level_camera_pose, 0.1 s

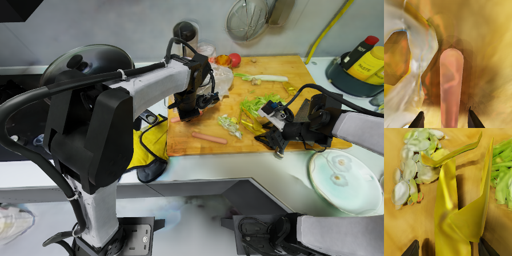R 249 498 259, -48 78 40, 65 1 76, 56. L -23 496 334, -4 98 18, 31 18 -93, 42. Camera 546, 0 87 48, 100 0 0
R562625315452578540565501576056 L494624334496598518531518407042

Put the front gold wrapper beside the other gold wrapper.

R562626316451578539564502577055 L494626332495599515531516406040
